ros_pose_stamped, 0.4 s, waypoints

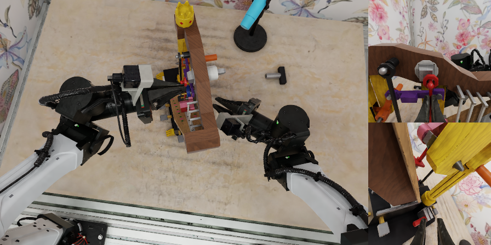R 377 -55 156, 46 87 -19, 74 -26 62, 15. L 352 37 290, 32 -94 7, -95 -33 -1, 3. Camera 159 1 764, 25 4 -97, 13 -99 -1
right_pose: {position: {x: 0.3767, y: -0.0548, z: 0.1558}, orientation: {x: -0.490, y: -0.596, z: -0.623, w: 0.125}}
right_gripper: {position: 0.0146}
left_pose: {position: {x: 0.3516, y: 0.0374, z: 0.2900}, orientation: {x: 0.554, y: -0.399, z: 0.596, w: 0.422}}
left_gripper: {position: 0.0033}

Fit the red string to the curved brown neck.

right_pose: {position: {x: 0.3767, y: -0.0549, z: 0.1560}, orientation: {x: -0.490, y: -0.596, z: -0.623, w: 0.126}}
left_pose: {position: {x: 0.3514, y: 0.0367, z: 0.2881}, orientation: {x: 0.558, y: -0.399, z: 0.593, w: 0.421}}
left_gripper: {position: 0.0000}
